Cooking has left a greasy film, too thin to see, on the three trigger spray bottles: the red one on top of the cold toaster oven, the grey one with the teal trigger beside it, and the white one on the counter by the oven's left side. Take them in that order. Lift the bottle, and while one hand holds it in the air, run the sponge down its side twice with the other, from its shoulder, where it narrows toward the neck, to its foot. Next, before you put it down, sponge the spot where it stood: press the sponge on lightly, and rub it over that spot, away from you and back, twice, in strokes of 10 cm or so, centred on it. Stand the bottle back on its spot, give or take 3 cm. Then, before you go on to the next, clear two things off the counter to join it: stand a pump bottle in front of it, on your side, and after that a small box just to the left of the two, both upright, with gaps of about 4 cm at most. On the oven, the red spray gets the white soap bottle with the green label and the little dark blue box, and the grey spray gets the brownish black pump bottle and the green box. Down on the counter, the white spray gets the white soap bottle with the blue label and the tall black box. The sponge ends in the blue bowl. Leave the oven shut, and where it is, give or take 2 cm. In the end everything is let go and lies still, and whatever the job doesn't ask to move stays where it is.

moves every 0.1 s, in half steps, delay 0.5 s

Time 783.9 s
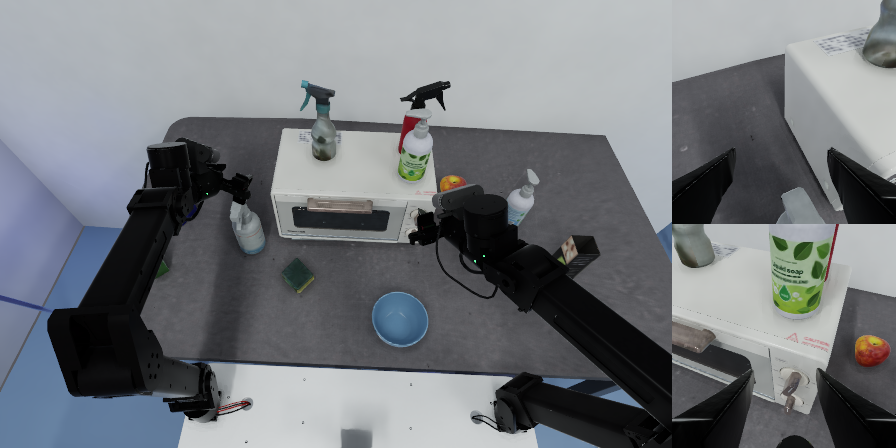C556 R546658362473549583595500531046 L441656391539550578589501455067

R508540453484504497484 L450522498
R511550441480504495492 L434528499
R510532462488504497500 L461516499
R510532462488504497484 L463516498500504500506
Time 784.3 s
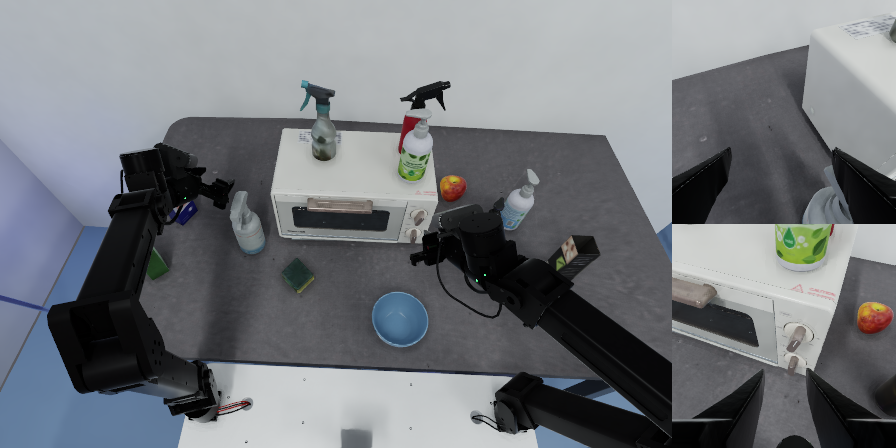C556 R547665353476557578595500530031 L430659391539550578589502454074

R509538453485504495484 L452520499500504500506
R513550442480504495500 L437532496
R512534461487504496500 L462520497
R510532461487504496500 L465518499
